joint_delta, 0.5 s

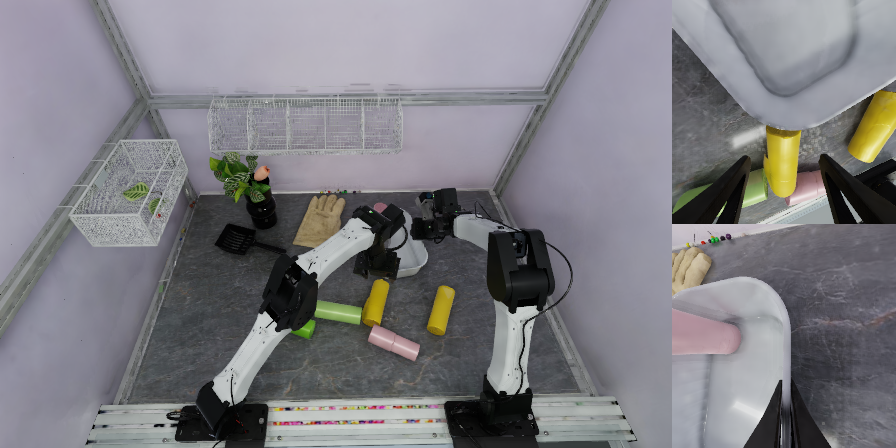R joints 5 124 86 -18 -16 4, 524 -211 49, 51 32 -80, 18 -95 -27, 4. L joints -46 143 137 -77 11 -27, 340 -78 76, -4 -21 -98, -31 -93 21, 70. Camera -124 51 872, 64 -1 -77, -1 -100 0

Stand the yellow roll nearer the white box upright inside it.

R503502502500500500496 L497505519477505501502
